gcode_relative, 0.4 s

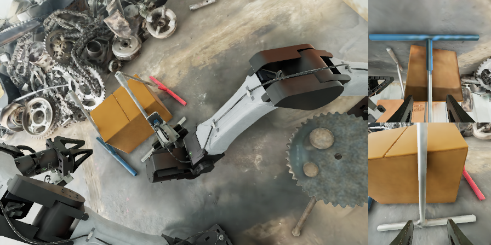R 307 172 67, 91 8 -41, 2 -99 -14, 46. L 413 377 127, 14 -64 -76, 97 23 -1, 46. Camera -83 84 703, 51 3 -86, -55 -75 -35

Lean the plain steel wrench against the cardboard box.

T1 G91 G1 X-5.1 Y-0.2 Z1.2 A-0.1 B-0.2 C0.0 S46.1
T2 G91 G1 X0.0 Y0.0 Z0.0 A0.0 B0.0 C0.0 S46.4
